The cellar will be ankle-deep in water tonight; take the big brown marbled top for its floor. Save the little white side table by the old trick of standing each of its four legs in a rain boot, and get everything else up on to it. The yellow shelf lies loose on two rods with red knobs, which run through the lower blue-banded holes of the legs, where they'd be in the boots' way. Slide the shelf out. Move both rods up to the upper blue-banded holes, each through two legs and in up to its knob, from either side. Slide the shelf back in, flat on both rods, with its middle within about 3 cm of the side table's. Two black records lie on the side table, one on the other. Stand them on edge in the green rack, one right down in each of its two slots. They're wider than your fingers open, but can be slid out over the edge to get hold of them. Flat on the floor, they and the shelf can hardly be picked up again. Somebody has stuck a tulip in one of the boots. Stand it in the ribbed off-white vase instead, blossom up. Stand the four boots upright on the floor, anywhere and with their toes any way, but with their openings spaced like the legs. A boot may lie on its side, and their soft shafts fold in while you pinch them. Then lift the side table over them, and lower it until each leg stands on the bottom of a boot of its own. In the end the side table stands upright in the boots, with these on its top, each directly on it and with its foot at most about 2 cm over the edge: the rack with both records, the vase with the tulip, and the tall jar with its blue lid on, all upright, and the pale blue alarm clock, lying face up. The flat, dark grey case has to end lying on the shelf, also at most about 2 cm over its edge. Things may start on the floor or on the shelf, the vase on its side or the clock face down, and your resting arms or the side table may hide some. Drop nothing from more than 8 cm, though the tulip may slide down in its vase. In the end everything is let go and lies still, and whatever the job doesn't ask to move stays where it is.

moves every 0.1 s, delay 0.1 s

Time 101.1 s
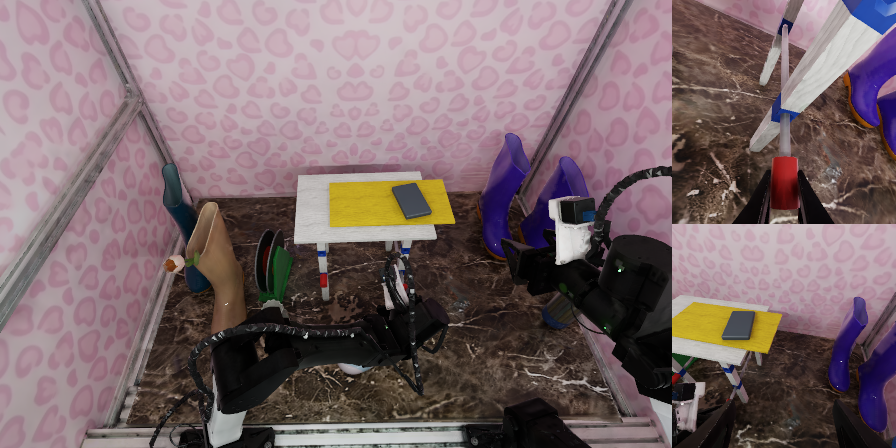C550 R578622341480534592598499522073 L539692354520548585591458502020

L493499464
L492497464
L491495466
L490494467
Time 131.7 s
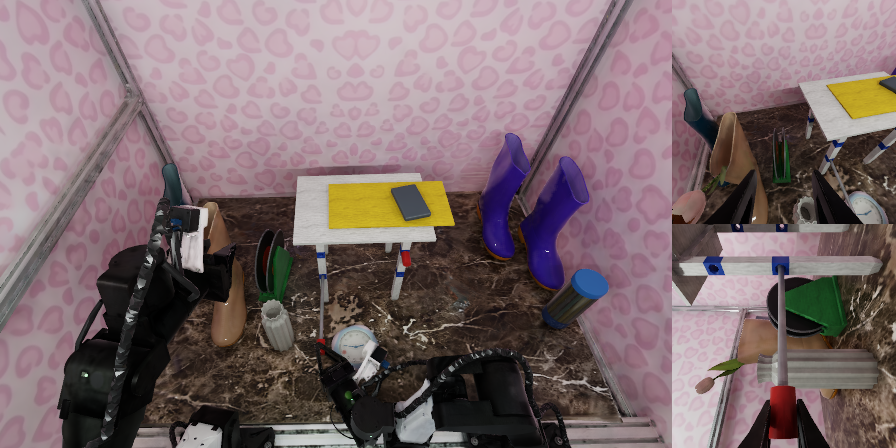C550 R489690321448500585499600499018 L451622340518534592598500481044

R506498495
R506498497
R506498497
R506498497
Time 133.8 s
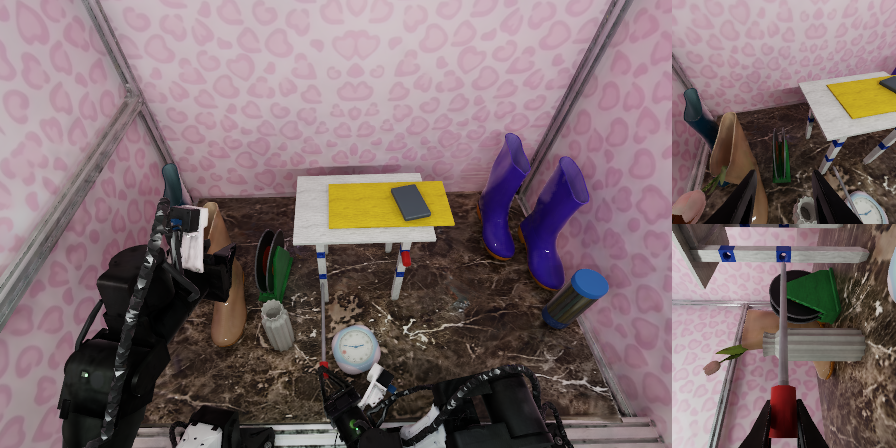C550 R491690310448500585500600500017 L451622340518535592598500481044

R498483499500501494490
R498464498500500495490
R497450496
R496451496499500500490
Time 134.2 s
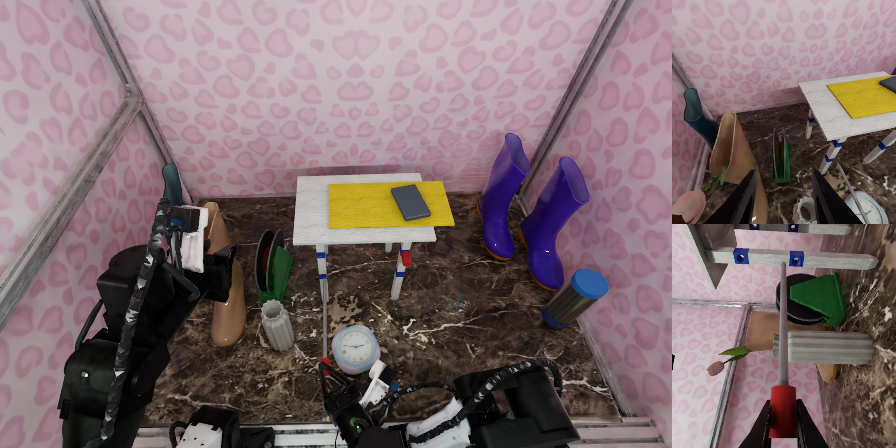C550 R492682310449501586503600500017 L451622340518535592598500481044

R495459496499500500490
R494477499499499499490
R494488502499499499490
R495495506
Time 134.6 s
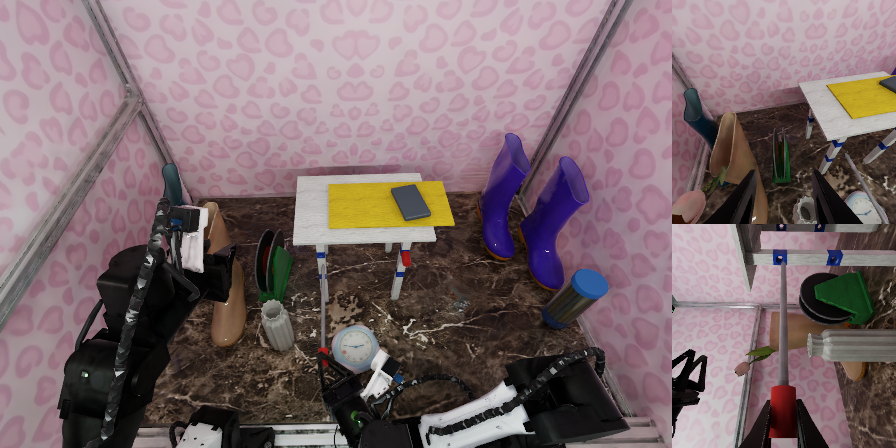C550 R492668309449501586501600500017 L451622340518535592598500481044

R495496509499499502490
R494495507499499503490
R494495506499499504490
R494495503499499504490
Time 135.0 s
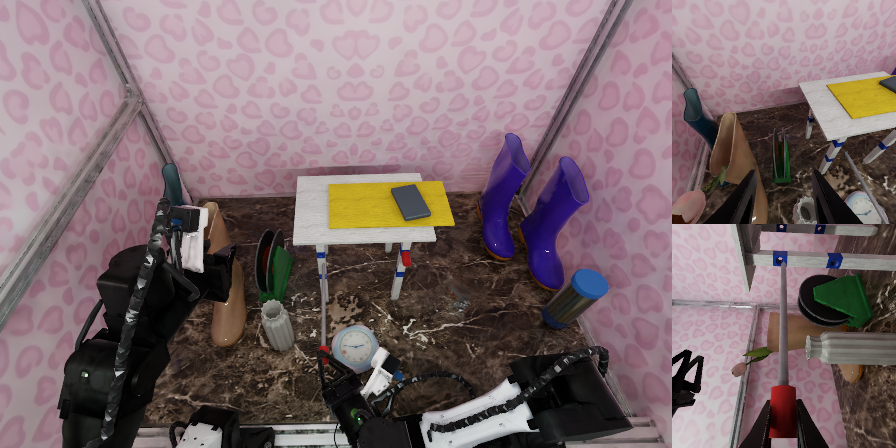C550 R492668310449502586503600500017 L451622340518535592598500481044

R494495503499499504490
R494495503499499504490
R494495503499499504490
R495495502499499503490
R496497500
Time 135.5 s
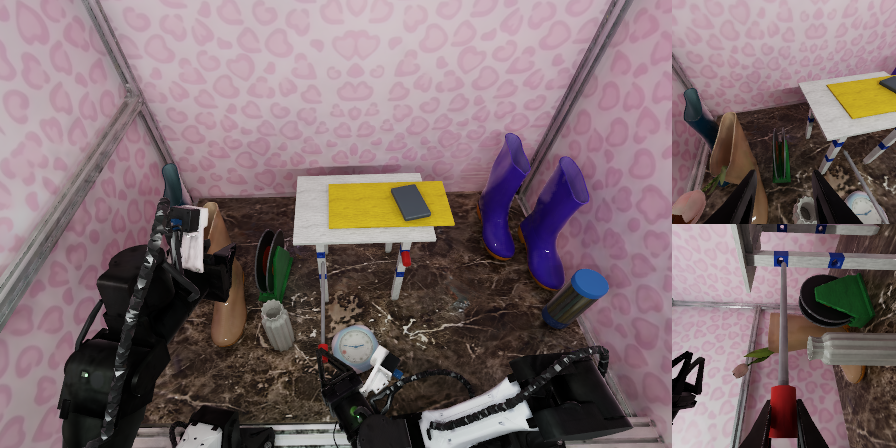C550 R491667311449501586501600500017 L451622340518535592598500481044

R497500500
hold
hold
hold
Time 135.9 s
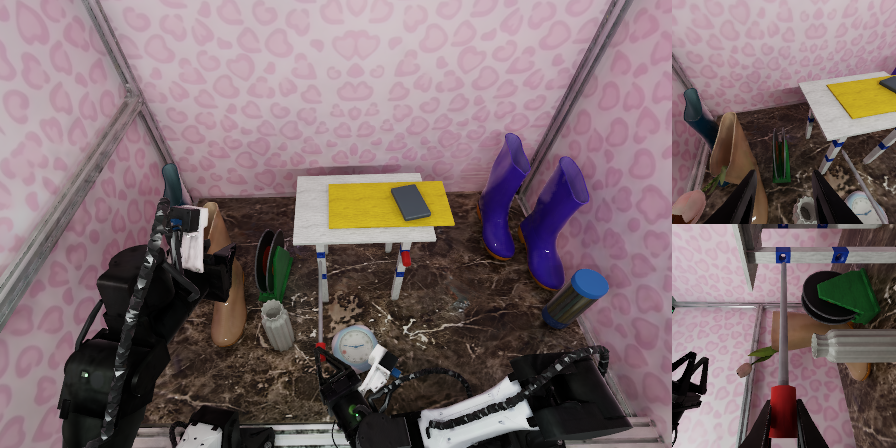C550 R490666311448501585499600499017 L451622340518535592598500481044

R500502500
hold
R500502500
R500502500
R500502500
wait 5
R500500501
R500500503501501500490
R500500503
R500500502
R500497501
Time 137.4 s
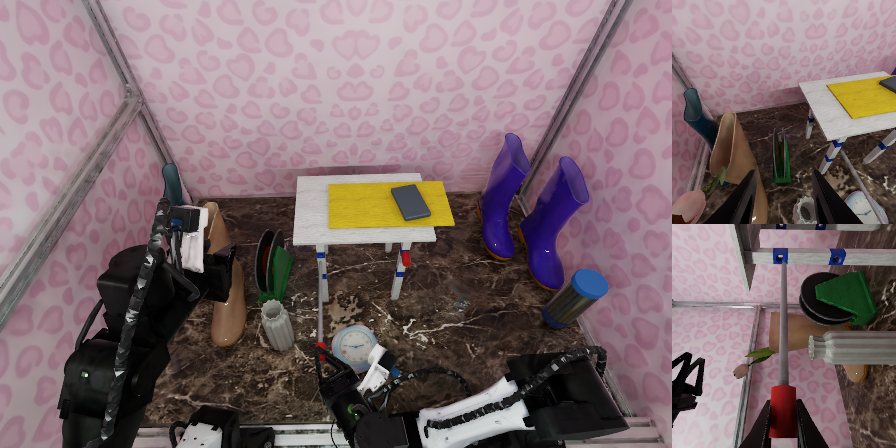C550 R490668311449501586501600499017 L451622340518535592598500481044

R501496501
R501496500
R501496500
R501497500
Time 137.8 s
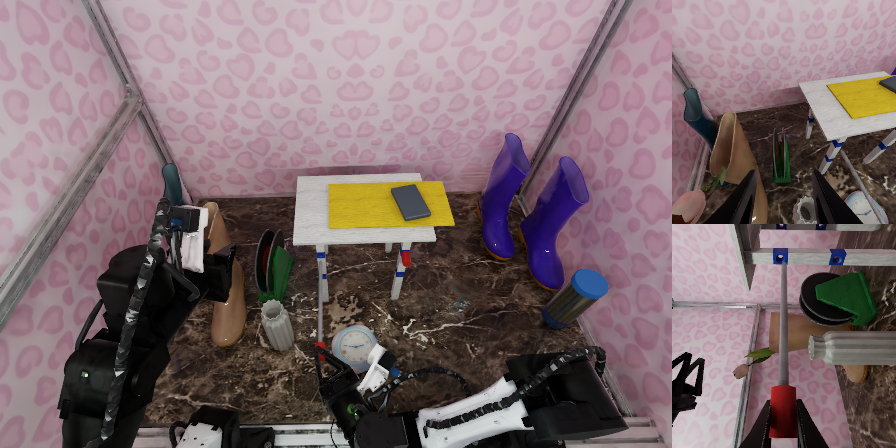C550 R490667311449501586500600499017 L451622340518535592598500481044

R500498500
hold
hold
hold
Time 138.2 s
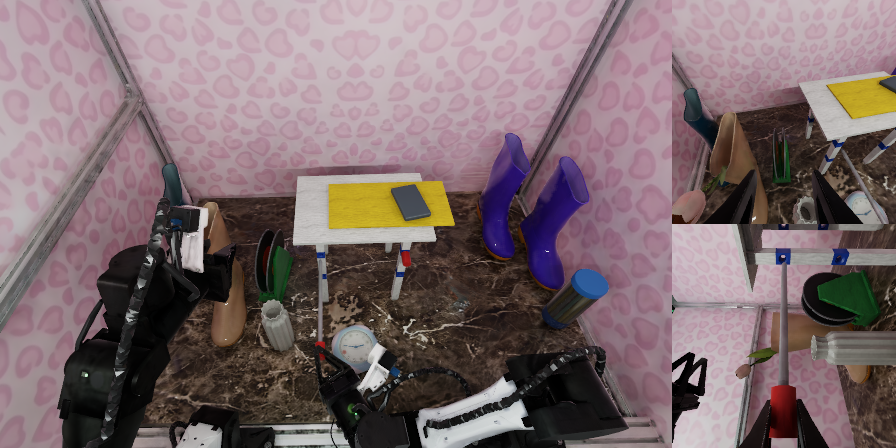C550 R490667311449500586500600500017 L451622340518535592598500481044

hold
R500500502
R499500504500499500490
R499500506
R499500507
R500499506
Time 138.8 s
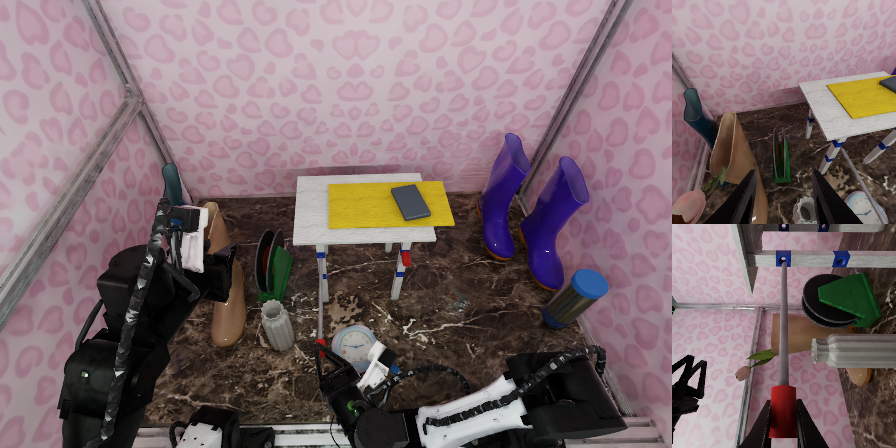C550 R490667313449500586500600500017 L451622340518535592598500481044

R500499506
R500499507
R500499508
R501500509
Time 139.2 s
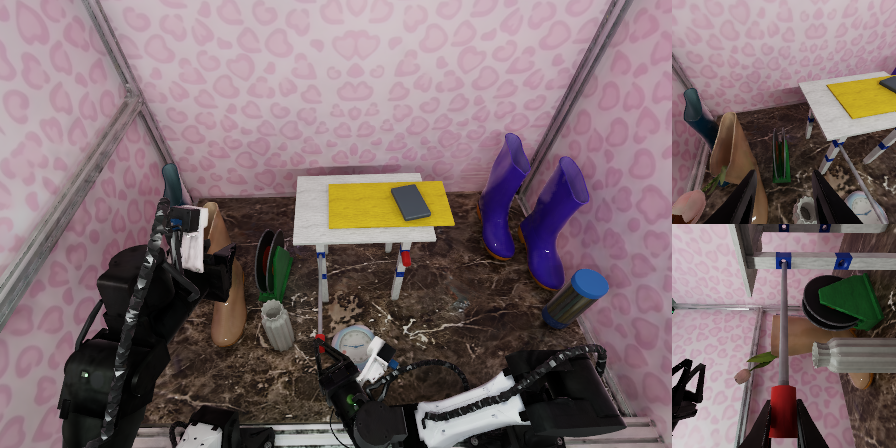C550 R490667315449500586500600500017 L451622340518535592598500481044

R502500509501499499490
R502500506
R502501503
R502501499
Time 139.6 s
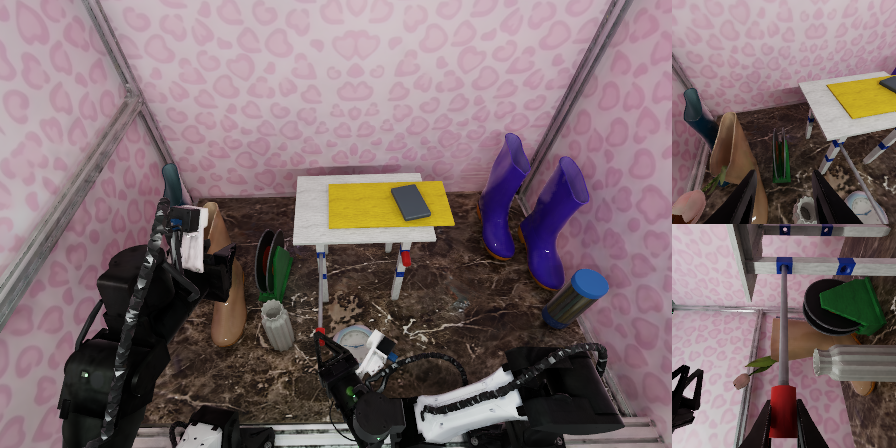C550 R490667318449500586500600500017 L451622340518535592598500481044

R502501499
R502501499
R502501499
R502501499
R502500499
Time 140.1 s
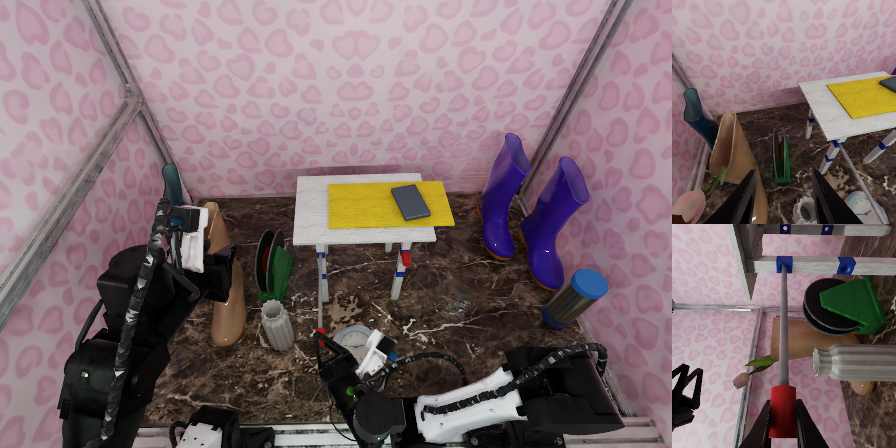C550 R490667318449500586501600501017 L451622340518535592598500481044

hold
hold
hold
hold
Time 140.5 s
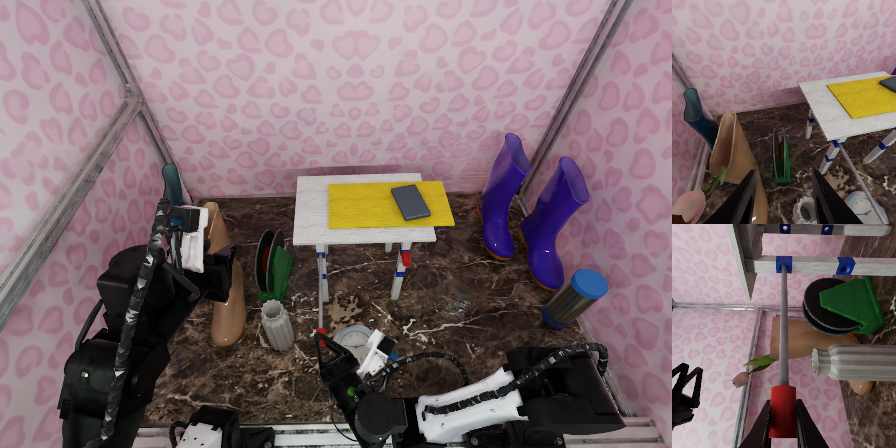C550 R490667318448500586501600501017 L451622340518535592598500481044

hold
hold
hold
R499500507499499501490
R497501514
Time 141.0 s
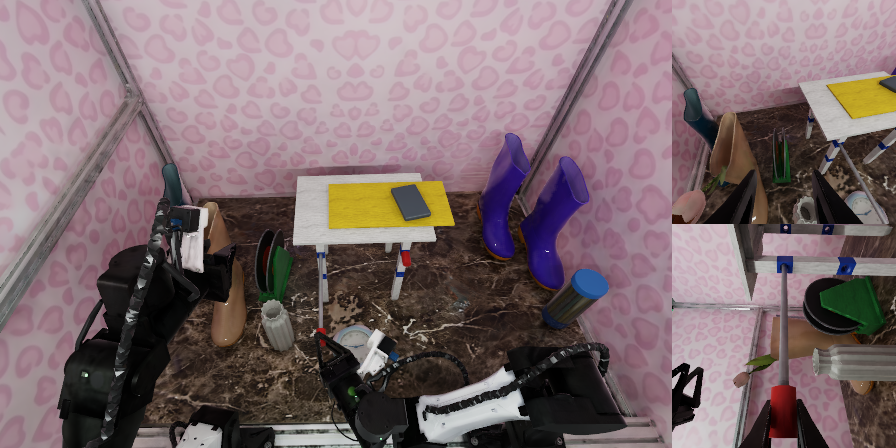C550 R490667318448500586501600501017 L451622340518535592598500481044

R497500520
R497500522
R496499521
R496499521
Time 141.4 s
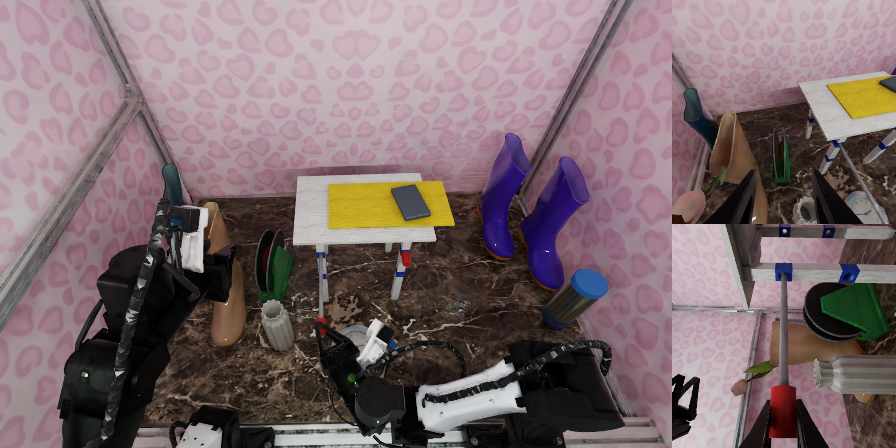C550 R490667324448500585500600501017 L451622340518535592598500481044

R495499522
R495499523
R494499525
R494499527499498501490
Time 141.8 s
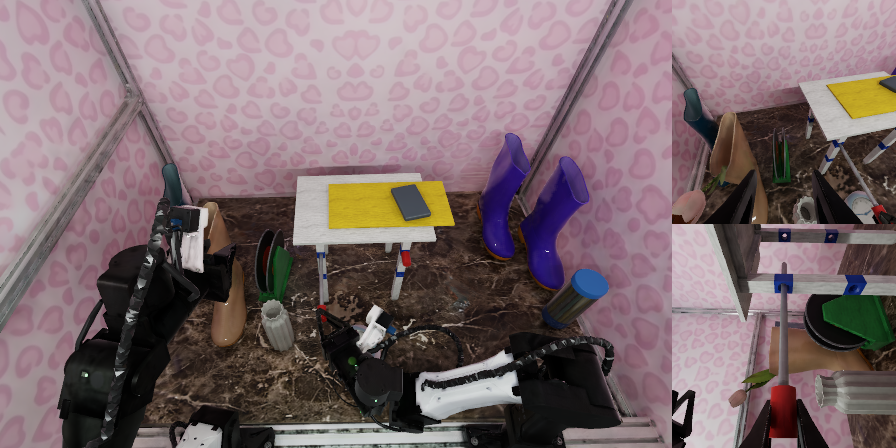C550 R490667331447500585500600500017 L451622340518535592598500481044

R494499529
R493500529
R493500529
R493501530
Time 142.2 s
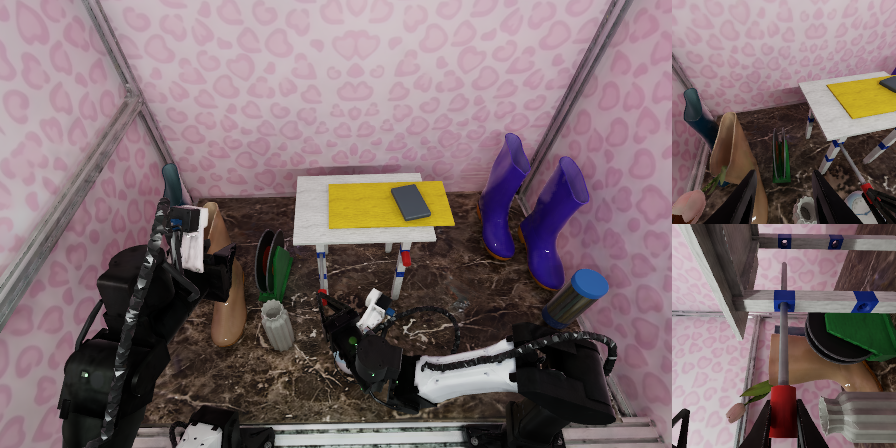C550 R490666340446500584501600500017 L451622340518535592598500481044

R494501530500501501490
R496500530500503501490
R496501521
R497501513
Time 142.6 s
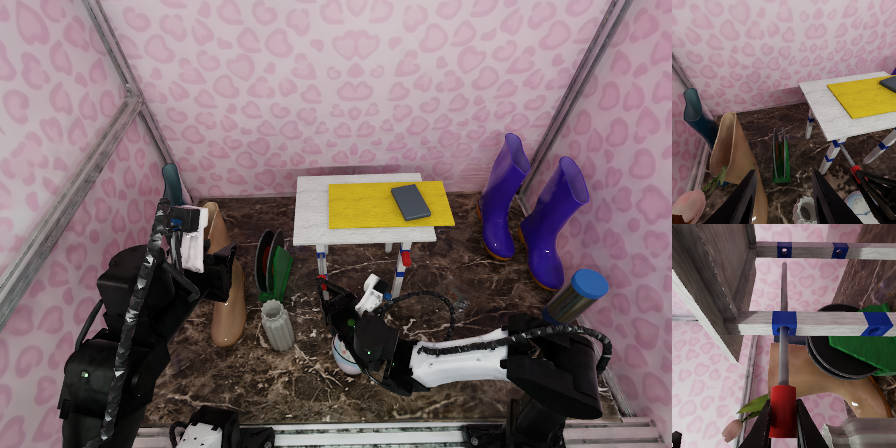C550 R490666348446501584501600500017 L451622340518535592598500481044

R497501508
R497501507
R497501507
R497501507
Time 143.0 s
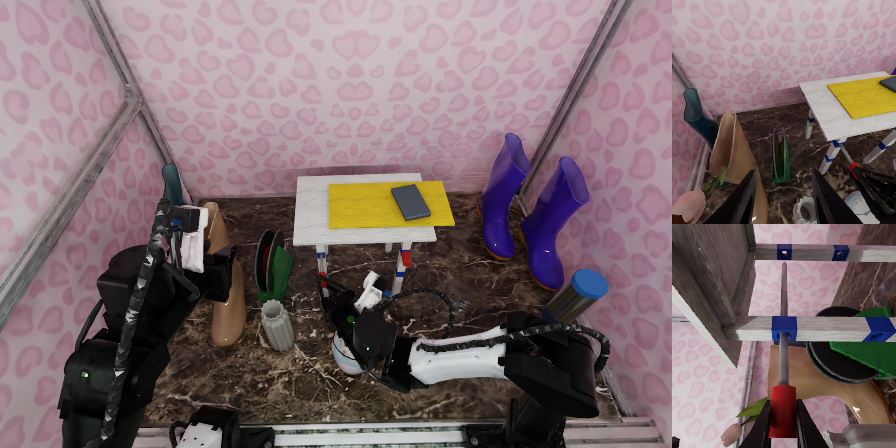C550 R490666349447501585501600500017 L451622340518535592598500481044

R498501505
R499500502
hold
hold
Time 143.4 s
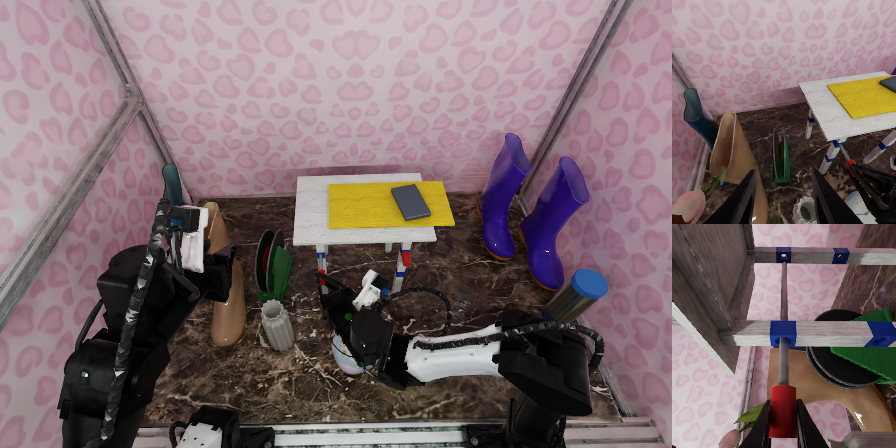C550 R489666351448500586500600500017 L451622340518535592598500481044

hold
hold
hold
R499500504500499500509
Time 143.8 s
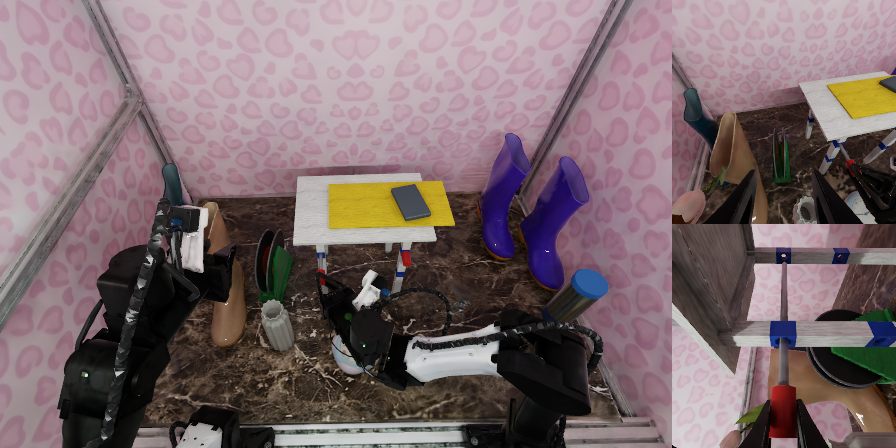C550 R489666351448500586500600500017 L451622340518535592598500481044

R498500508
R498500511
R498500512
R498500512
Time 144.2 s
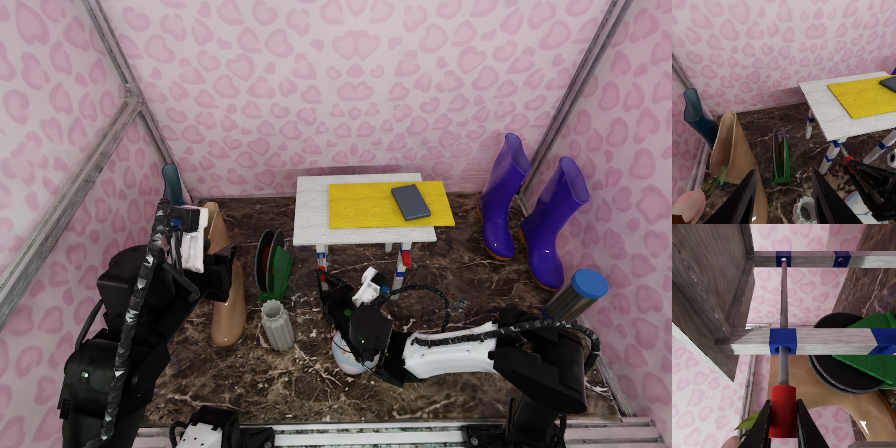C550 R489666353449500586499600500018 L451622340518535592598500481044

R498500512
R498500513
R498501512
R499501513
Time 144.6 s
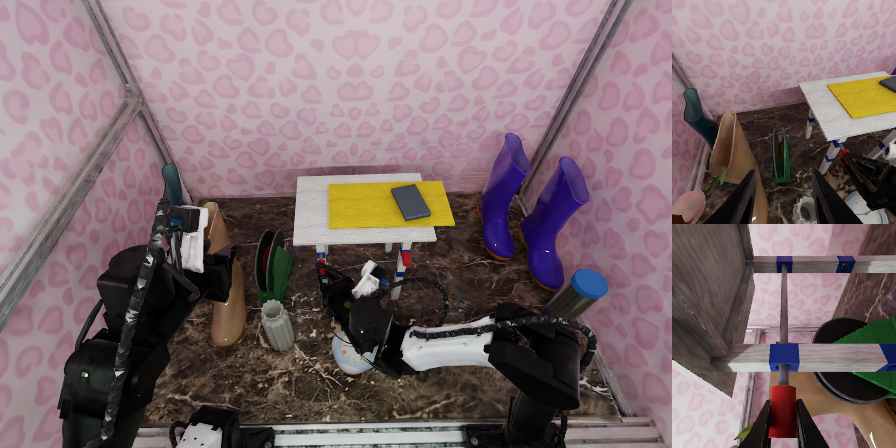C550 R489666358449500586499600500018 L451622340518535592598500481044

R499500513
R499500509
R499501505
hold
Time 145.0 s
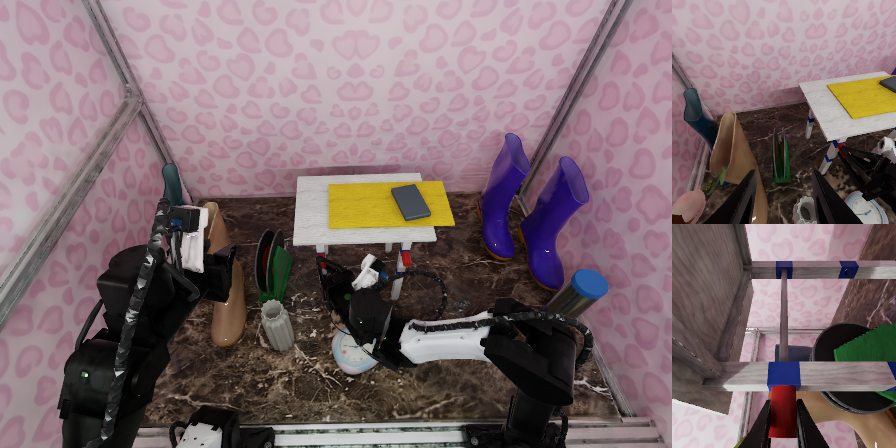C550 R489666361449500586499600500018 L451622340518535592598500481044

hold
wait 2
R500501501500500499526
R500501501500500499526
R499501500500500499515
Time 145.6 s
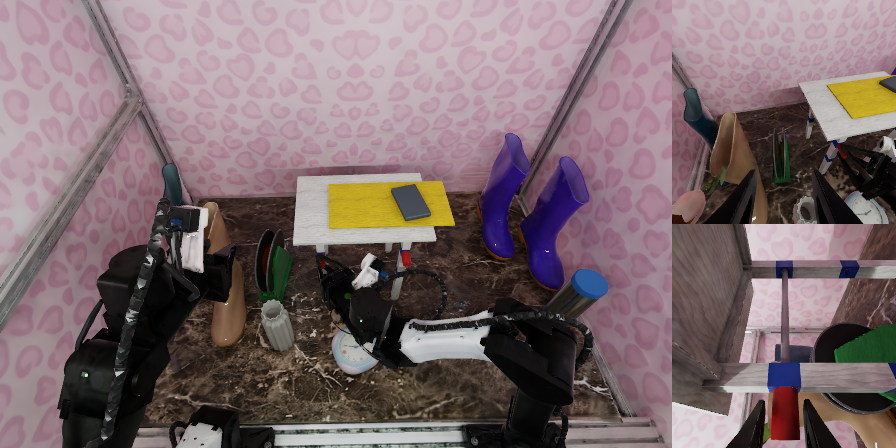C550 R489666362448500586499600500036 L451622340518535592598500481044

R499502498
R499502498
R499502499
R499501499
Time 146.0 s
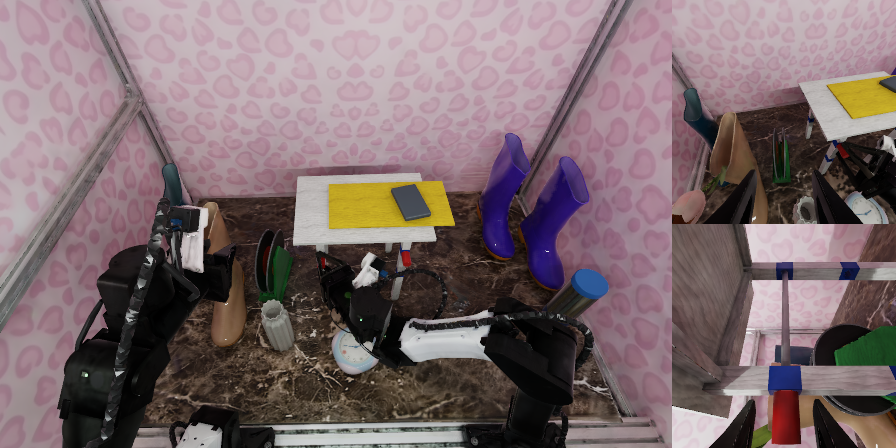C550 R489666362449500586499600499043 L451622340518535592598500481044

hold
R510500494
R521499489501502500500
R524500475
R522493463501502502500
R526489456501501502500
R533490455501499502500
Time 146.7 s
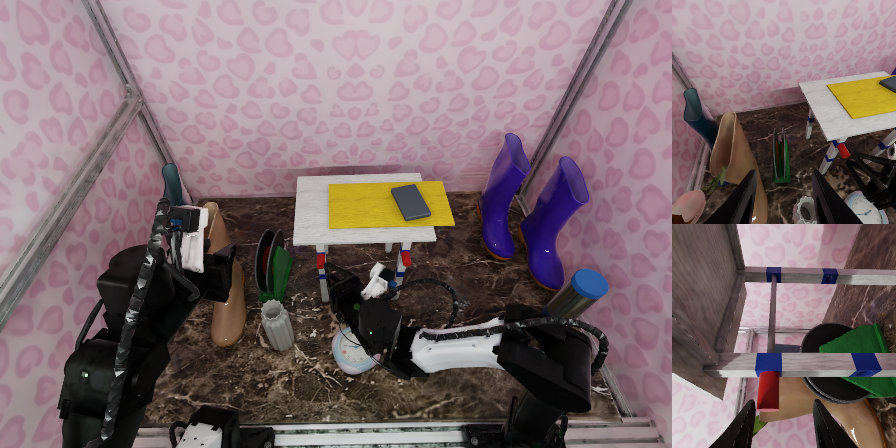C550 R494669355448503585503600498043 L451622340518535592598500481044

R549491462501499501500
R557493466500498499500
R558495473499495498500
R555498478499492496500
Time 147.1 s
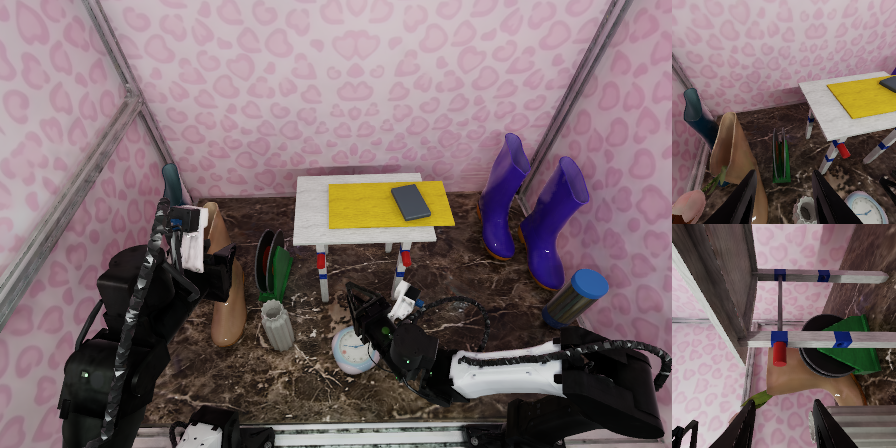C550 R508666342445502584502600499043 L451622340518535592598500481044

R552501488498489495500
R551505495497487494500
R548504500497486495500
R542505499496485495500
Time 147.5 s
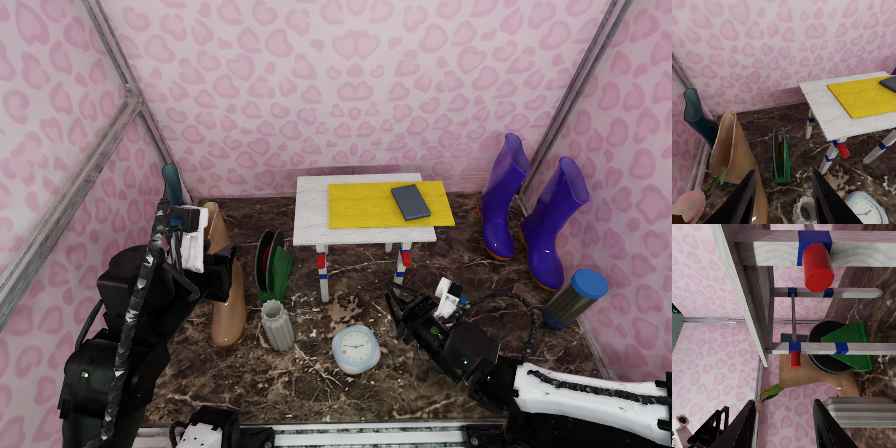C550 R528660340440500580499600500043 L451622340518535592598500481044

R534507499496484495500
R529508499496484496500
R526504498497484498500
R523497497499483499500
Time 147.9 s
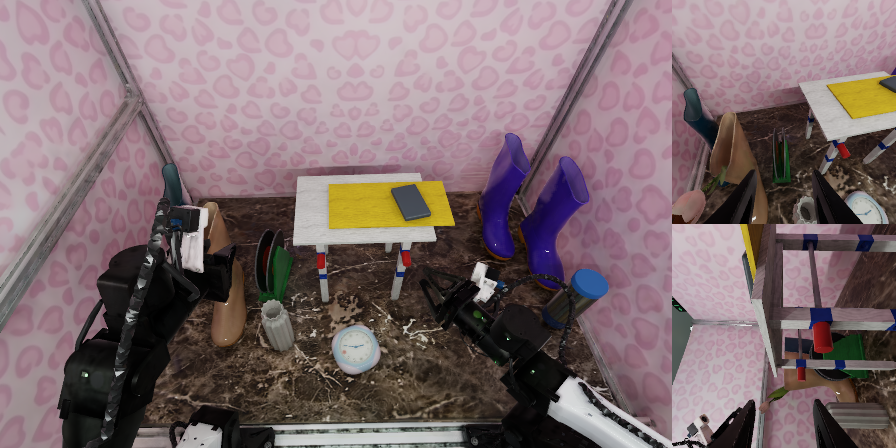C550 R545657345437500578500600500043 L451622340518535592598500481044

R523488498502483501500
R523478500504483502500
R525473509506485501500
R527471517507487500500
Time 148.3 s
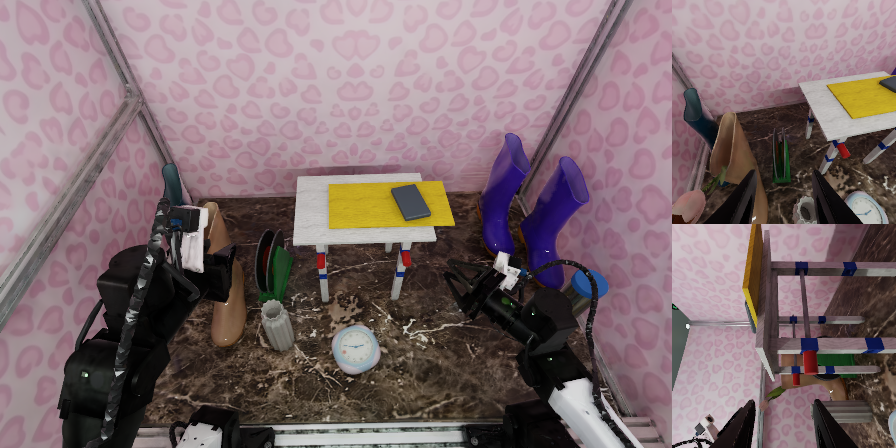C550 R558656350433503574501600498043 L451622340518535592598500481044

R521472531508489500500
R515473542508491500500
R504477539507492500500
R499479532506494500500
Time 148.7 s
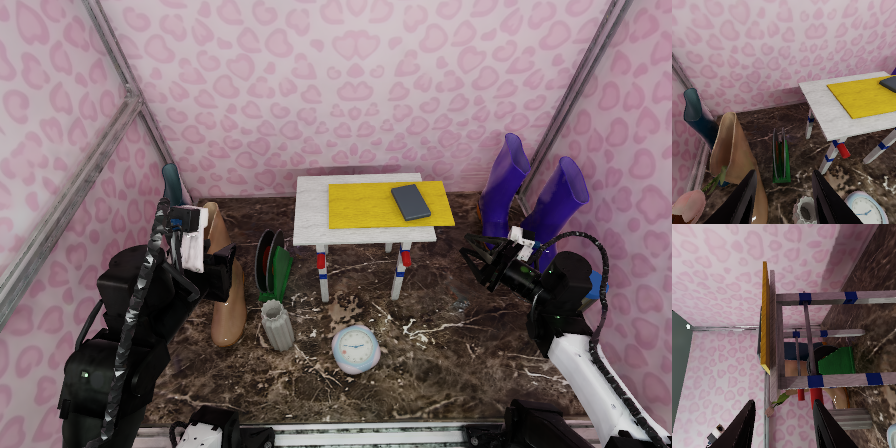C550 R567654365429504570500600494043 L451622340518535592598500481044

R498479513508497500500
R498481504508498500500
R498486498506499500500
R499489498505499500500
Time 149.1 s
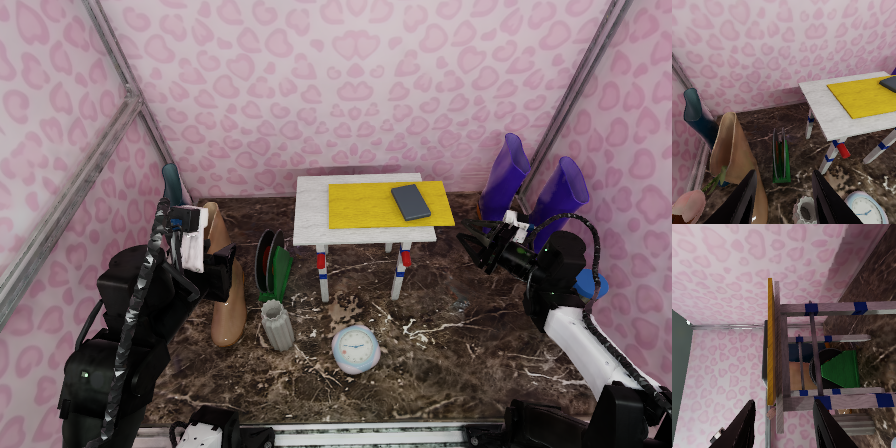C550 R567652371427503568500600496043 L451622340518535592598500481044

R499489498504500500500
R499489498504500500500
R499490498504500500500
R500491498504500500500
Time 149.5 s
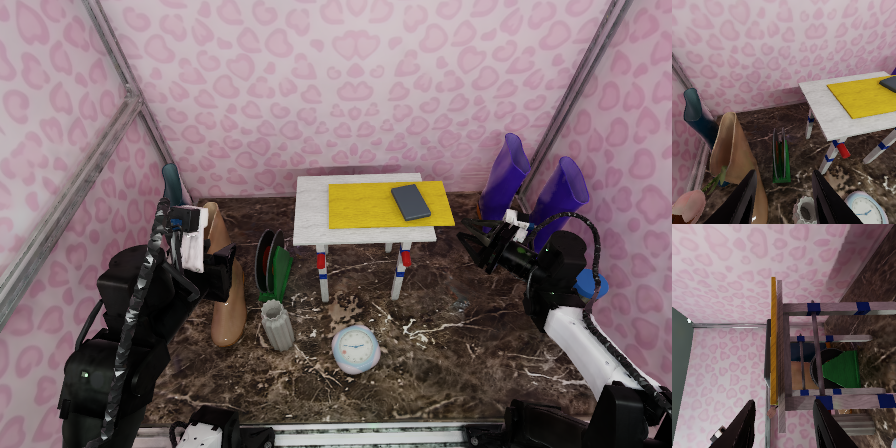C550 R566651371427502568500600497043 L451622340518535592598500481044

R500493498
R500495498
R500497498
hold
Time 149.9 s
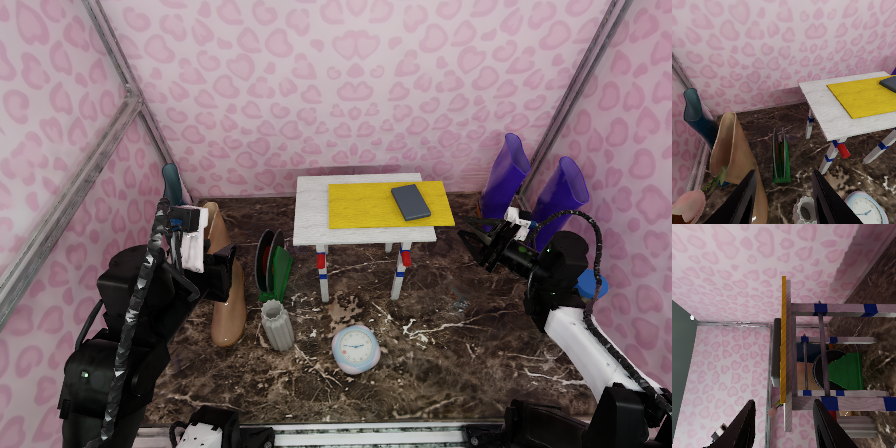C550 R566649371427500568500600500043 L451622340518535592598500481044

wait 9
R496502506
R493501512499502500500
R490502517
R488502520
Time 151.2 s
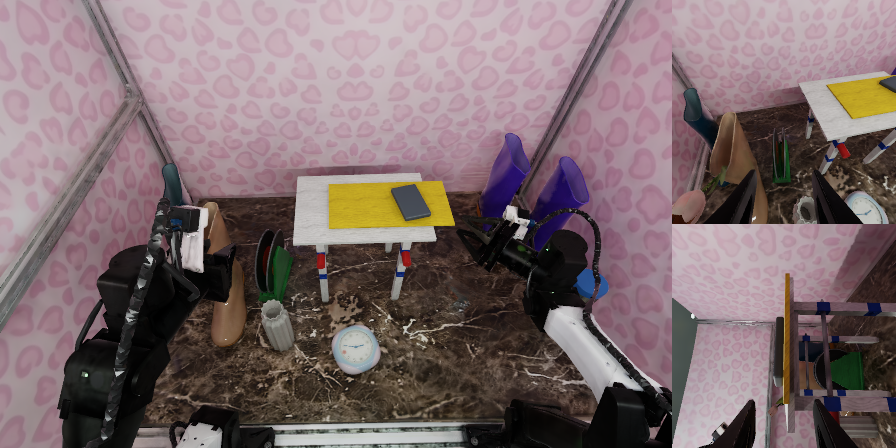C550 R565648372426500567500600501043 L451622340518535592598500481044

R489503520
R489502520
R488501518501502500500
R488500516501501500500
